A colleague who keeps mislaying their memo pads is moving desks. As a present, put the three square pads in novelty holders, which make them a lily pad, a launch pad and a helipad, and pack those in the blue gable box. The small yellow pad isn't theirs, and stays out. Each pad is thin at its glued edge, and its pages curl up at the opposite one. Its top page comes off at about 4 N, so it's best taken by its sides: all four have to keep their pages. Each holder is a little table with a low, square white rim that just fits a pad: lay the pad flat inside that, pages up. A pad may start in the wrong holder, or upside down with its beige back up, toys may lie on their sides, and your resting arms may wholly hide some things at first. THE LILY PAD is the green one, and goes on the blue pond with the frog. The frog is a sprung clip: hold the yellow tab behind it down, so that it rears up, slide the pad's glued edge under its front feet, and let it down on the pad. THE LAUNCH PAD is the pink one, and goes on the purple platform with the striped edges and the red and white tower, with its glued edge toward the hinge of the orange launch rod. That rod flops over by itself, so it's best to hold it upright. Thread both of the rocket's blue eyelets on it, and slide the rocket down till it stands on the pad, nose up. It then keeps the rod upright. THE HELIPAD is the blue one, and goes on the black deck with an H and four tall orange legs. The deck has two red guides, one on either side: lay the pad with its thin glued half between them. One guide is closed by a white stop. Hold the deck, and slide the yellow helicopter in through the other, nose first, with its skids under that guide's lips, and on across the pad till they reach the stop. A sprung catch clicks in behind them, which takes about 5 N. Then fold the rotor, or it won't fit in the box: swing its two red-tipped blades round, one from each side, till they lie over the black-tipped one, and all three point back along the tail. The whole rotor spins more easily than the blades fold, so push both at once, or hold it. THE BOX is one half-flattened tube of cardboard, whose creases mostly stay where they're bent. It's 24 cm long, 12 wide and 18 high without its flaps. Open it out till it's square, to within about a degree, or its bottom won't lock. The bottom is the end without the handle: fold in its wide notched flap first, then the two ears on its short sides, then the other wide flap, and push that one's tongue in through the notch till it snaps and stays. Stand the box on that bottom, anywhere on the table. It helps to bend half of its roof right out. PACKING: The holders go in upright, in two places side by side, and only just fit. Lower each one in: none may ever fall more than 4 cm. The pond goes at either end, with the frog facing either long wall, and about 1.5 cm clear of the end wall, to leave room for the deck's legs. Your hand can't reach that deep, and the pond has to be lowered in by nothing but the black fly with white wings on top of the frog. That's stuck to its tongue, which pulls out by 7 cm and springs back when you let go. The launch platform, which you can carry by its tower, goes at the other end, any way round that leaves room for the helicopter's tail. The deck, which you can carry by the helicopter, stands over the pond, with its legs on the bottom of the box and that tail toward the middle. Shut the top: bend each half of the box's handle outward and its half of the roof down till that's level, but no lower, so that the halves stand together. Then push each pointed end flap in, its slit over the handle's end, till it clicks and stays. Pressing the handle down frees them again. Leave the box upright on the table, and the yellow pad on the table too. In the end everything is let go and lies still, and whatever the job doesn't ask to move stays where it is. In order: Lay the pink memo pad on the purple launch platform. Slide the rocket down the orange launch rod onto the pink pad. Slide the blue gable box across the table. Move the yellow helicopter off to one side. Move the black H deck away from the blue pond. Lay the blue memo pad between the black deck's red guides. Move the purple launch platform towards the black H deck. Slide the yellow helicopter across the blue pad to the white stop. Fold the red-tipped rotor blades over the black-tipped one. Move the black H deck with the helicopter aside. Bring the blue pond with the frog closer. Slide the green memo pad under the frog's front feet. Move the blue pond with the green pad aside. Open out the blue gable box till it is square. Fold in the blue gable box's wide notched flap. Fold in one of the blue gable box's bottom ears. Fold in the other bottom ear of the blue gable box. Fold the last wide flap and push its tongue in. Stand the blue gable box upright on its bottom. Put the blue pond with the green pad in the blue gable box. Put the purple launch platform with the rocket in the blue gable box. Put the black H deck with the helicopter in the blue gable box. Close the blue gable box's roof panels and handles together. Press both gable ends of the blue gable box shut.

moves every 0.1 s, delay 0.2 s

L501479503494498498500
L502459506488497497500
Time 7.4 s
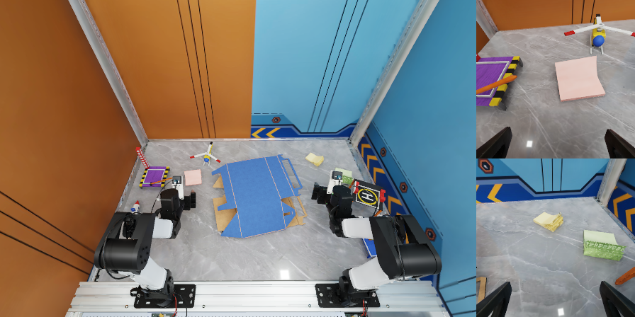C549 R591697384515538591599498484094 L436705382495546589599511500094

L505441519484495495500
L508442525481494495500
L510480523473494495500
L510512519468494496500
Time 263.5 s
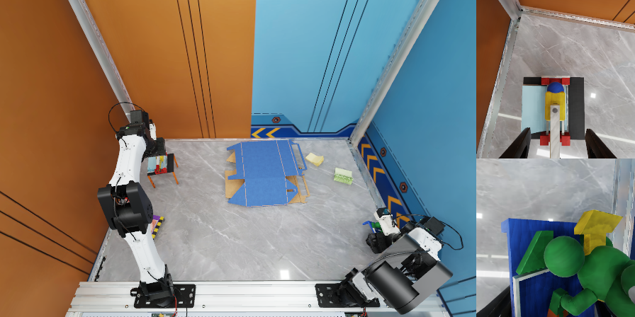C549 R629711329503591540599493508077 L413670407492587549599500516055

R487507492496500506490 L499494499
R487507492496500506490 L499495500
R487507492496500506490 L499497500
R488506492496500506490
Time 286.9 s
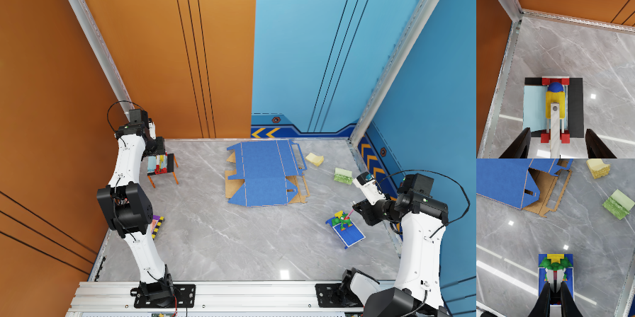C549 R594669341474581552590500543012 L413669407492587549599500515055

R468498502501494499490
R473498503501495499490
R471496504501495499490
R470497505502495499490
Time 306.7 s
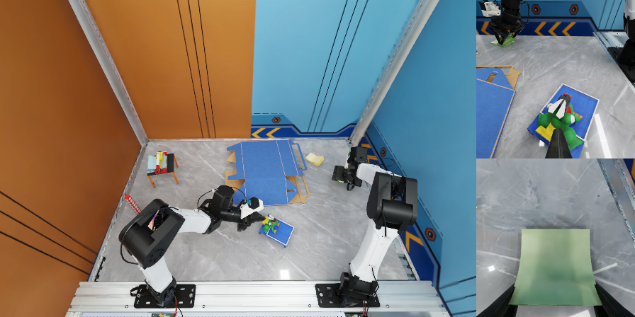C549 R620714404517587547594500466074 L523695343594535500500501400000

R500485500500498500500 L500504500
R500470499 L501508501500501500500
R494459494500490500500 L501511501
R490449491501482500500 L501511501
R481447484503477500500 L501507501
R474449479505475500500 L500505500502502498500
R474460481504479500500 L500504499
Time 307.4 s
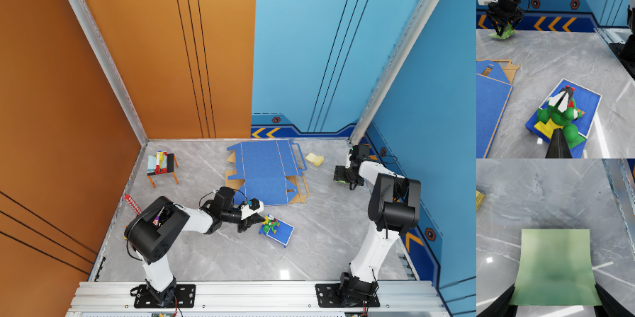C549 R619710400514589544597498474074 L524699343593536500500499400000

R469474474502480501500 L499505499
R467482471501481501500 L498507499
R463484466500480502500 L498509499
R460480467502480502500 L497511498
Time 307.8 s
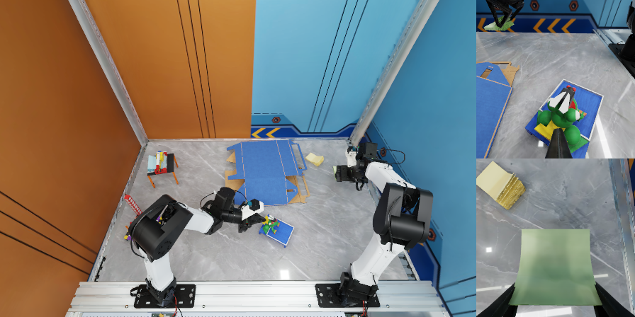C549 R614700394506588548600498492074 L524700344594534499499501400000

R459478470504481502500 L497512498
R460481468504481502500 L496514498
R470485477503486502500 L495513498
R470487477502487502500 L495513497499499503500
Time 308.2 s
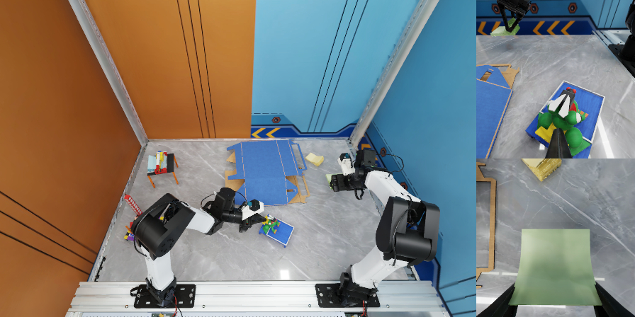C549 R604698383497588547600498508074 L525700344595532499498502400000

R468489475502486502500 L495511497499499503500
R462490467502485502500 L495511497499499503500
R470489475502488502500 L494511497498499503500
R471488476503488502500 L494511497498499503500
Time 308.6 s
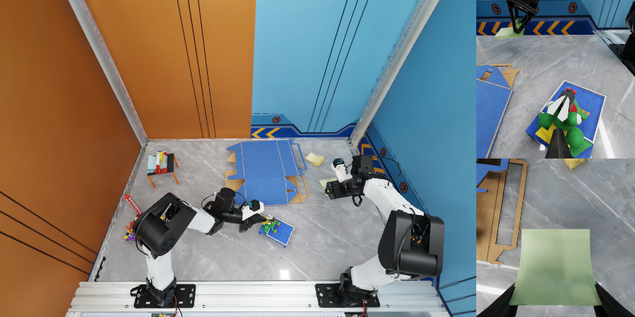C549 R596697375492588546598498520074 L525700344595532499498502400000

R470490475502487502500 L494511497498499503500
R464493467502485502500 L494512497498499503500
R471491475502488503500 L494512497498499503500
R472492474502489503500 L495511497498499503500
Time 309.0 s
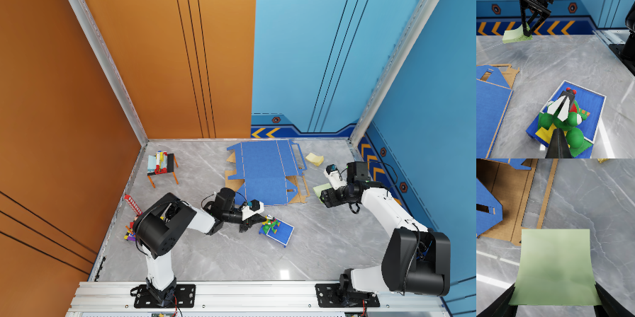C549 R588696367487588545595498531074 L525700344595532499498503400000

R470494472501488503500 L495511496498499503500
R464496465501486503500 L495511497498499503500
R472494473501489503500 L494511497498499503500
R473494474501489503500 L494512497498499503500
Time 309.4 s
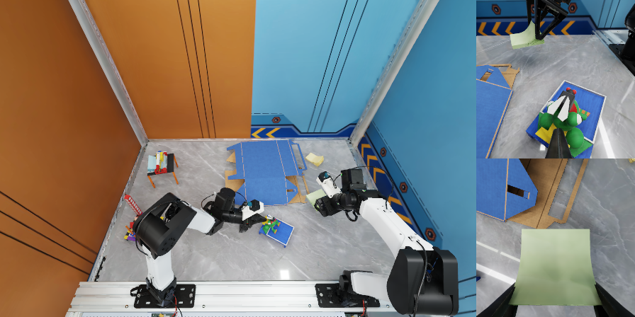C549 R579696359482588544591498542074 L525700344595532499498503400000

R471496472500488503500 L495511497498499503500
R465499465500485502500 L495511496498499503500
R474498472500489502500 L495511496498499503500
R476499472500489502500 L494511497498499503500
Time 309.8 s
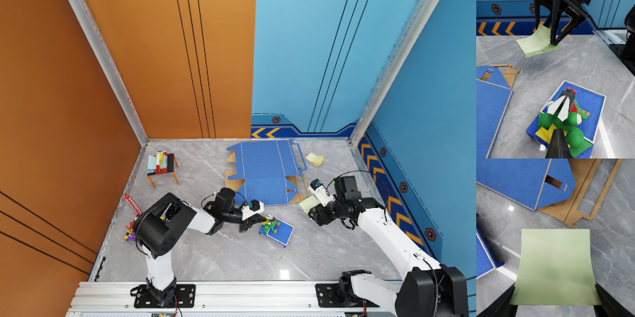C549 R571696351476587542585498553074 L525700344595532499498503400000

R475501471500488502500 L494511497498499503500
R471502467499486502500 L494511497498499503500
R478500475499490502500 L495511496498499503500
R483501479500491502500 L495512496498499503500
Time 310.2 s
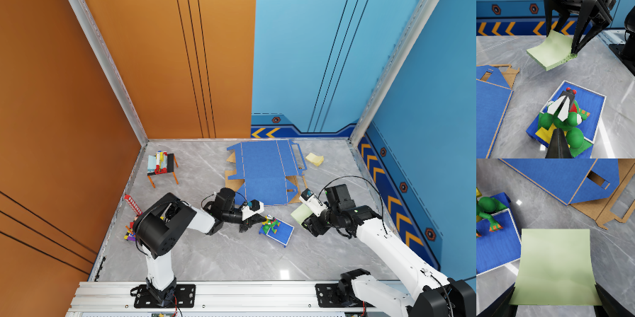C549 R562697342470587538576498565074 L525700344595532499498503400000

R485504481500491502500 L495511497498500503500
R485504480500490502500 L496509498499500503500
R484502484501490503500 L496509498498500503500
R488498490501493503500 L497509497498500503500
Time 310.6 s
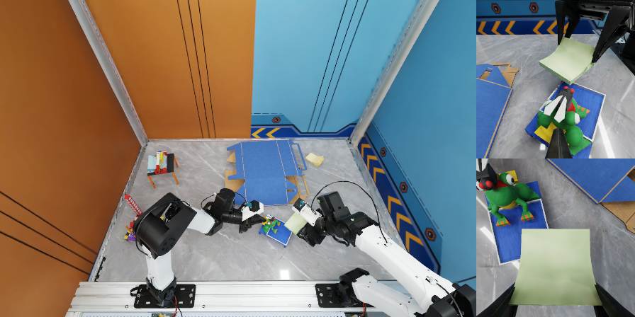C549 R557699335466588533568499573074 L525701344595532499498503400000

R490499492501492503500 L496509497498499503500
R490500494502491503500 L497509497498500503500
R490502494502489503500 L496509497497499503500
R489503493501489504500 L496509498497499503500
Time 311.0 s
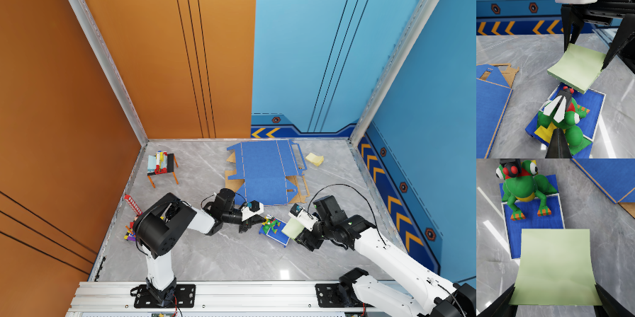C549 R555701332465589530564499577074 L525701344595532499498503400000

R489501495501490504500 L496509498497499503500
R489500495501490504500 L496509498497499503500
R489501495501490504500 L496509498497499503500
R491499495501492504500 L496509497497499503500
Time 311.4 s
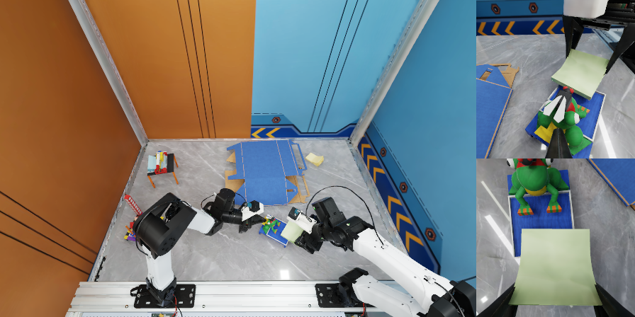C549 R554703330463589528558499582074 L525701344595532499498504400000

R492498496501494504500 L497509497497499503500
R492496497501495504500 L497508497498500502500
R493495497501496504500 L497506498
R493495497501497504500 L497506498
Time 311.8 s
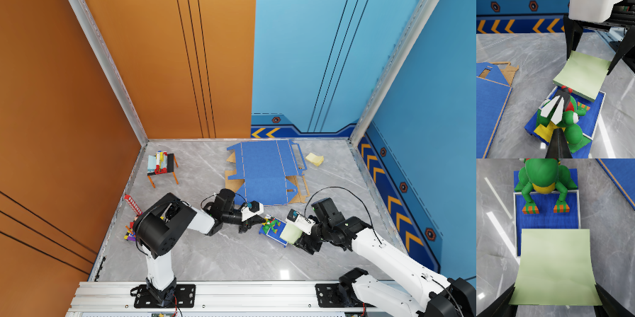C549 R553704330462589526554498584074 L525702344594533499498503400000

R493496497500497504500 L498506497
R493496497500497504500 L498505497
R494496497500497504500 L498505497
R494495497501497504500 L498505497
R494495497501497504500 L498505497
R494495497500497504500 L498505497
R494495497501498504500 L498505498
R494495497501498504500 L499504498
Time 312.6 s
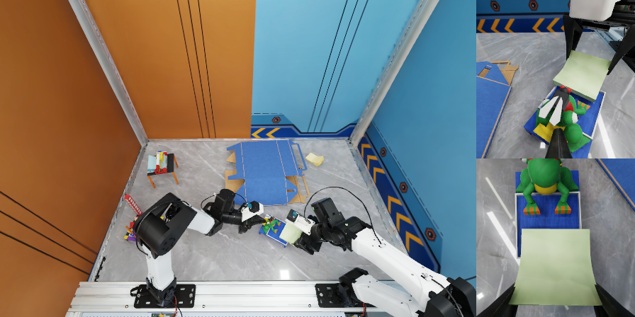C549 R553704330461588526553498585074 L524702343594533499498503400000

R494495497500498503500 L499503499
R494495497501498503500 L499502499
R494494498501498504500 L499502499
R495494498501498504500 L500502499
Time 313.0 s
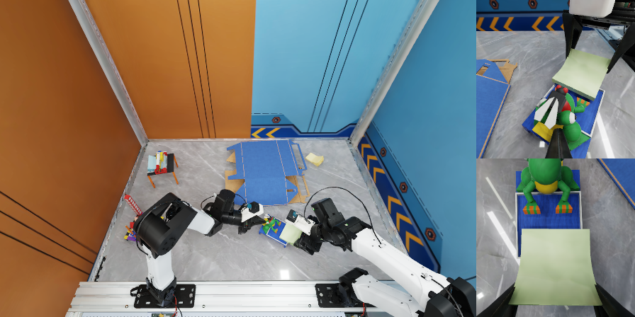C549 R553705330461588526553499585074 L524703343594534499498502400000

R495494498501498503500 L500502499
R495494498501498504500
R495494498501498504500
R495494498501498504500
R494494498501498503500
R494494498501498504500
R495494498501498504500
R495494498501498504500
R492496499501498504500 L500501499
R490498500501498504500
R489500502500498503500
R488501502500498503500
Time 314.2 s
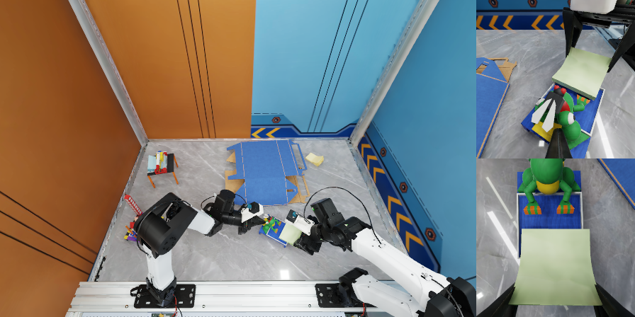C549 R552705330461588526552498585074 L524703343594534499498501400000

R487500503500498503500
R488499503501499503500
R488499503
R489499503
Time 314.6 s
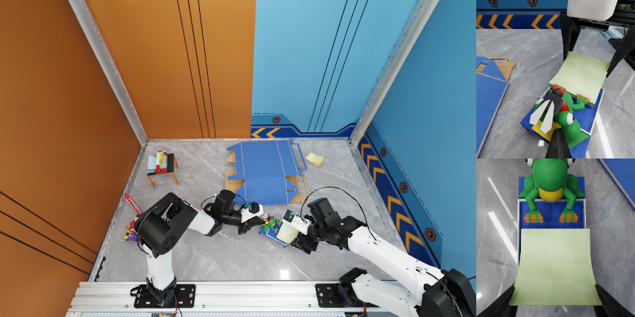C549 R550706331459588525551499586074 L524704343594535498498501400000

R490499503
R490499504
R490499504
R490498504
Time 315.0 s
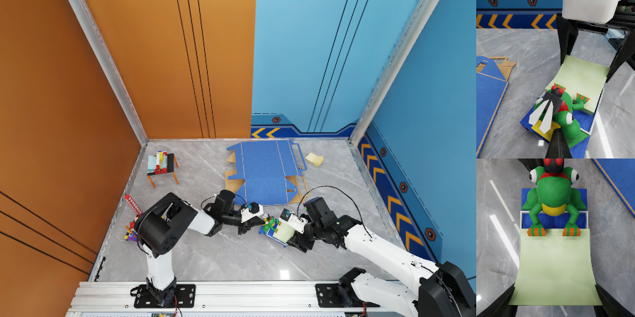C549 R546706332457587525550499587074 L524704343594535498498501400000

R491498504
R491498504
R493498504
R495498503
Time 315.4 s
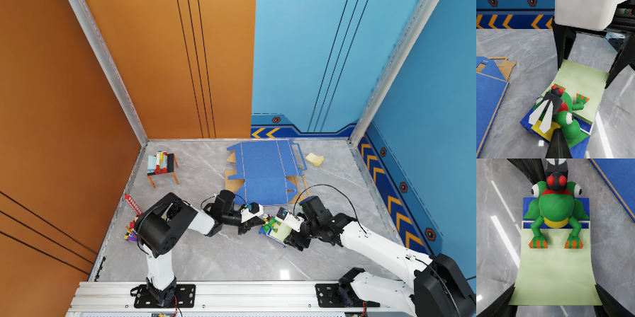C549 R544706333457587525550500587075 L524704343594535498498501400000

R496498502
R497499501
R497501500
R498503500
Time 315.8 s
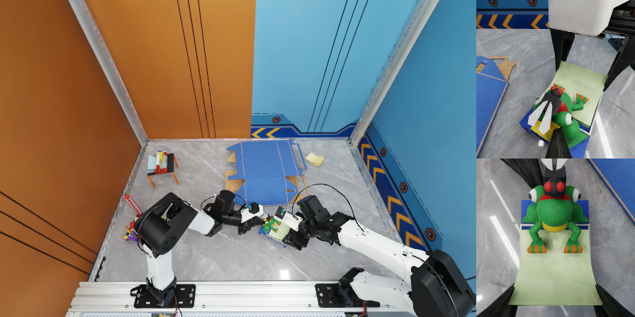C549 R543706334458587525550499587075 L524704343594535498498501400000

R498505499
R499505498
R500504498
R501503497
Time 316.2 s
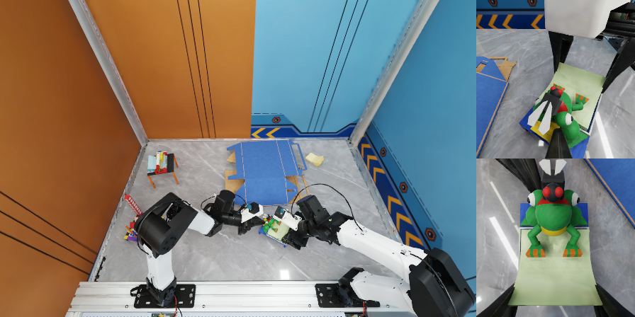C549 R542707335457587526550499587075 L524704343594535498498501400000

R501503497
R501503497
R501503496
R501503496
R501503496
R501503496
R501502496
R501502497
R502502497
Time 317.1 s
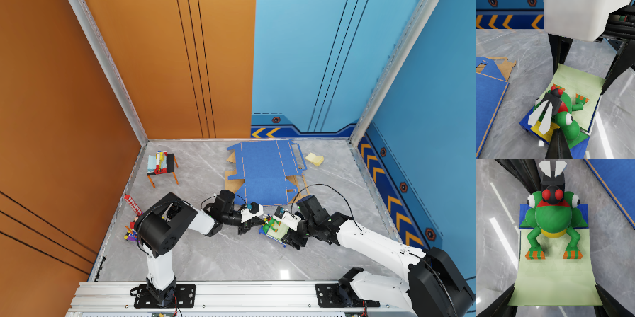C549 R542707335457586526550499587075 L524704343594534498498501400000

R502502497
R502502496
R502502497
R501502497
R502502497
R502502496
R502502495
R502502494
R502502494
R502502495
R502502495
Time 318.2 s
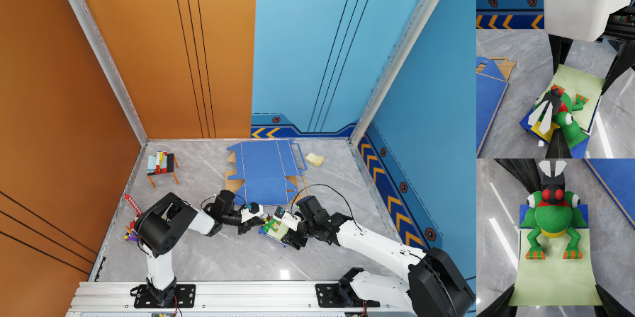C549 R542707335457586526550499586075 L524704343594534498498501400000

R502502495
R502502495
R502502495
R502502495
R502502495
R502502495
R502502496
R502502496
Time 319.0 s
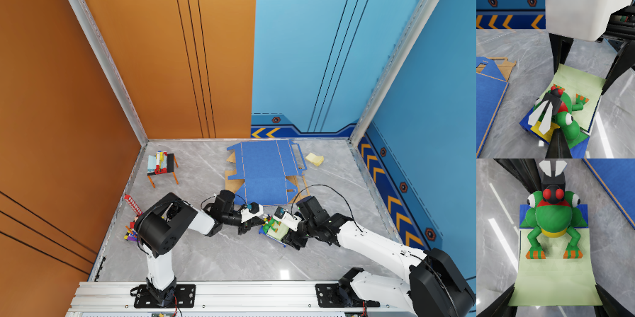C549 R542707335457586527551498586075 L524704343594534498498501400000

R502503496
R502503496
R502502496
R502502497
R502502497
R502502497
R502502496
R502502497
R502503496498500499514
R502502496498500499513
R501501498499500500507
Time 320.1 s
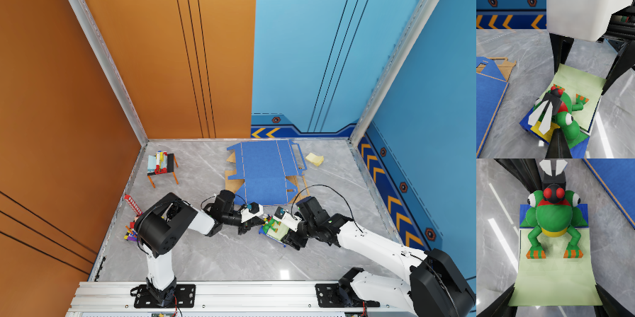C549 R542707334457586527551498586077 L524704343594534498498501400000

R499497502
R499497502
R499497502
R499498502
R499497502
R499497502
R499497502
R499497502
R498497502
R498497501
R498498501
R498497502
R499498502
R499498502
R498497502
R498498501
R500487500 L500498501
R503477499 L500496500
R502476499 L500496500
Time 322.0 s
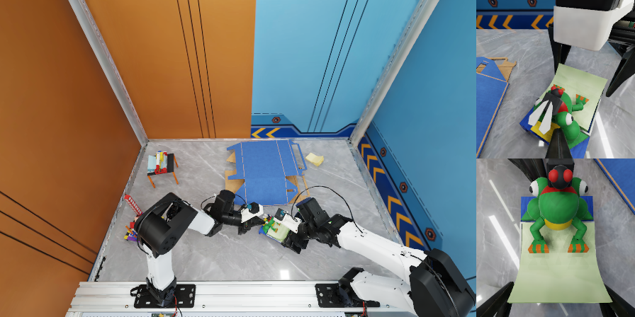C549 R543708333458587525550499586087 L524704343594534498498501400000

R500471503502499503500 L499495499
R498471505503499503500 L499494499
R497472506503499503500 L499493499
R495473506504498504500 L499490499
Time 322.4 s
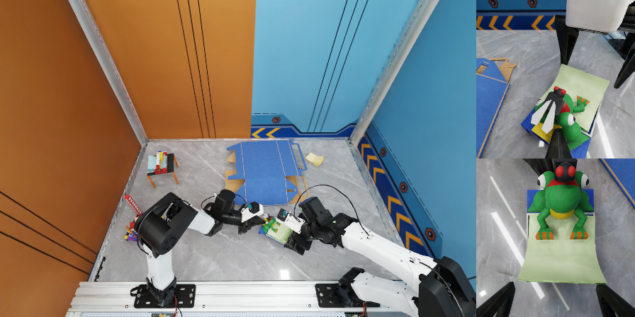C549 R545705331460589523551501586087 L524703343594534498498501400000

R495475507504499504500 L499489499
R495479507504499504500 L499488499
R493482508504499505500 L499489498
R493483510505499505500 L499490498
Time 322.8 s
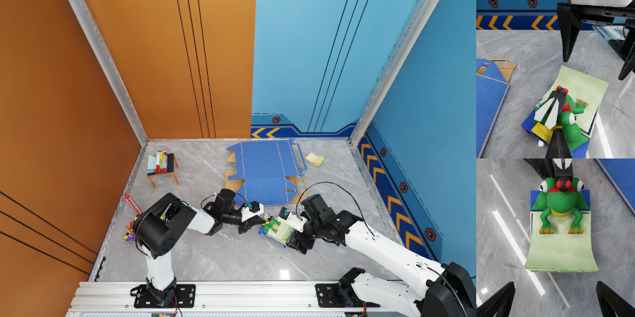C549 R546701330461590522551501586087 L524702343594535498498501400000

R492484510505499505500 L499491498
R491484511505499505500 L499491499
R491483511506498505500 L499491499
R491483511506498505500 L499490499
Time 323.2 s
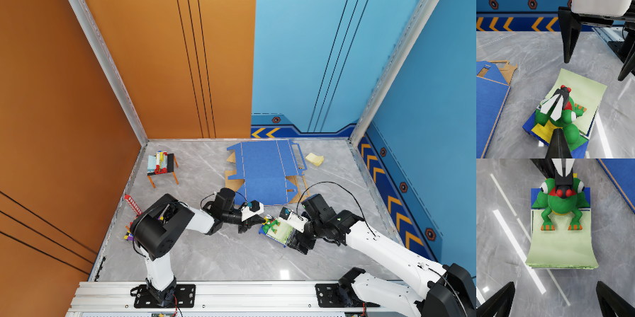C549 R547701329462590521551501586087 L524701343594535498498501400000

R491483511506499505500 L499489499
R491483511506499506500 L499488499
R491483511506499506500 L500487499
R491483511505499506500 L500486500
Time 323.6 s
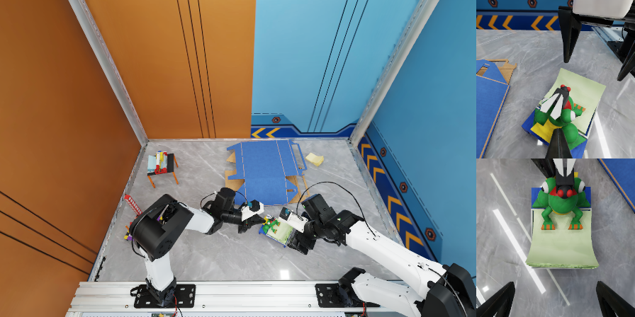C549 R547701329462590521551501586087 L524701343593535498498500400000

R491484511505499505500 L500485500
R491484511505499505500 L501485501
R490484511505499505500 L501486501503500498500
R490484511505499505500 L501486502503500498500
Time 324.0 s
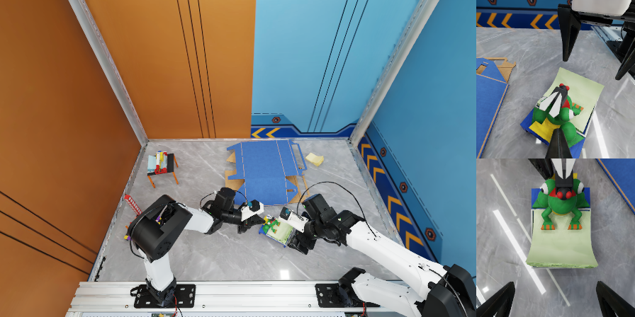C549 R547701329462590521551501586087 L524701342593536497498498400000

R490484511505499505500 L501486502503500498500
R490484511505499505500 L501486502503500498500
R490484511505499505500 L501486501504500497500
R491487510505499505500 L501486501504500497500
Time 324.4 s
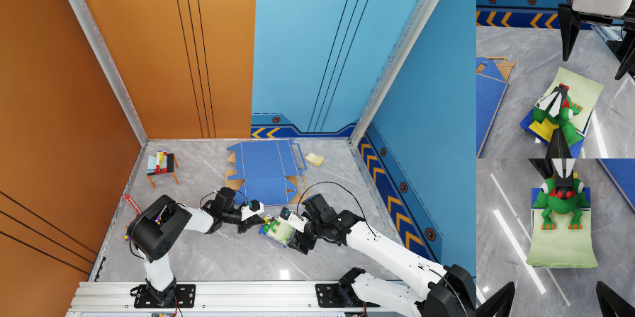C549 R547701329461590522551501586087 L524701342593537497498498400000

R494492507504499504500 L501486501504500497500
R497496504502499502500 L501486502504500497500
R498497503 L501486502504500497500
R498497503 L501486502504500497500
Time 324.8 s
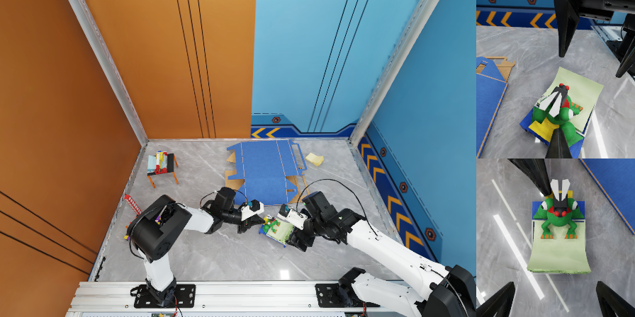C549 R545698331459588524550500586087 L524701342593537497498498400000

R498497503 L501486501504500497500
R498497503 L502486501504500497500
R499497503 L501487501503500497500
R499498503 L501489501503500498500
R499498503 L501489502503500498500
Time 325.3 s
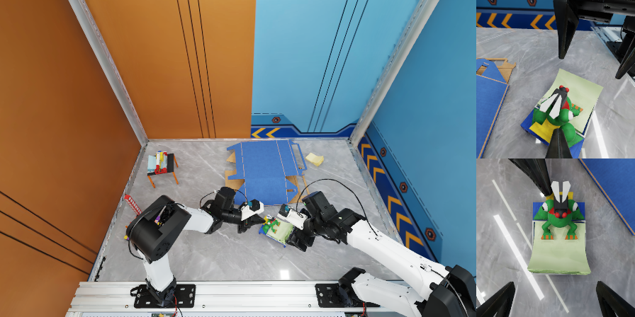C549 R545698331458588524550500587087 L524700342593536497498498400000

R499498503 L501489501503500498500
R499498503 L501489501503500498500
R499499503 L501489501503500498500
R499499502 L501490502503500498500
R499499502 L501490502503500498500
R499499503 L501490501503500498500
R499499503 L501490501503500498500
R499499502 L501490501503500498500
R499499502 L501490502503500498500
R499499502 L501490501503500498500
R499499503 L501491501
R499499503 L501493501
R499499502 L500493502
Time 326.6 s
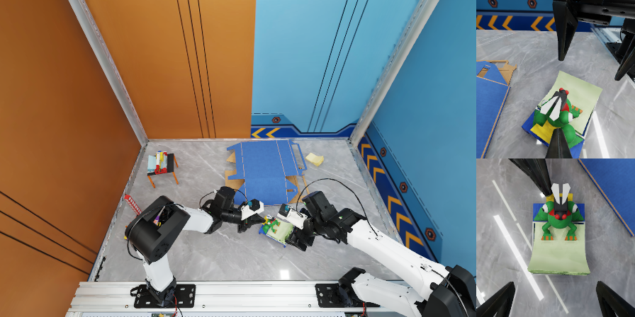C549 R545697331458588524550500587087 L524699342593536498498499400000

R499499502 L500493502
R499499502 L501494501
R500499502 L501493501
R499499502 L501493501
R500499502 L501493501
R500499502 L501494501
R500499502 L501494501
L501493501
L501489501
L502484501
L496478505
L491475508
L485472512501500503509
L479471515500500508509
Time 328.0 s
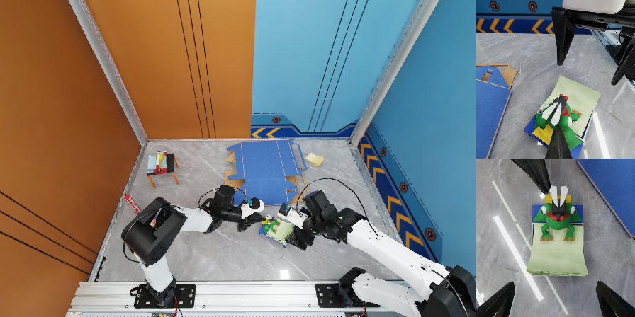C549 R545697332458587525550500587087 L524695343594535498498500400000

L477477521499501513519
L475486524498501517514
L476500519495501518508
L475513518494501519512
